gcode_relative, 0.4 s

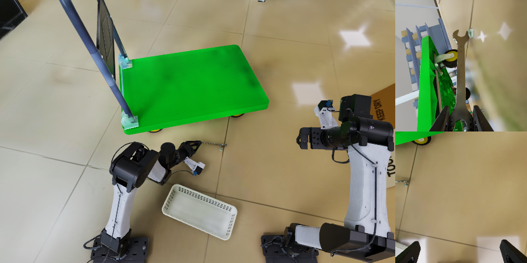R 280 -358 307, 45 1 -89, -3 -100 -3, 95. L 418 20 54, 62 -76 -18, 9 30 -95, 30. Camera -98 38 931, 56 -2 -83, -2 -100 1

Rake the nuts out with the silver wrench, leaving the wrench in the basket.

T2 G91 G1 X9.7 Y20.0 Z4.6 A1.8 B4.2 C15.7 S0.0
